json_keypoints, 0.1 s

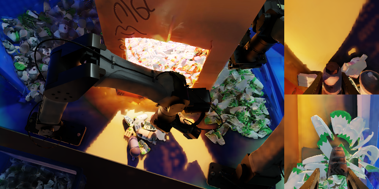R 374 -240 88, 10 7 -99, 31 -95 -3, 45. L 120 -39 24, -1 3 -100, -96 29 2, 31. Camera -113 -30 717, 41 12 -90, 27 -96 0
{"right": {"points": [361.8, -248.3, 206.9, 363.5, -209.2, 88.8, 383.9, -270.9, 86.6]}, "left": {"points": [121.2, -42.4, 143.9, 95.6, -31.7, 24.4, 144.1, -46.5, 23.5]}}

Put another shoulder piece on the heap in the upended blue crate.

{"right": {"points": [361.8, -248.5, 213.0, 365.5, -208.9, 95.2, 386.0, -271.0, 93.1]}, "left": {"points": [121.0, -43.9, 149.0, 99.3, -35.3, 29.2, 142.5, -48.0, 28.9]}}
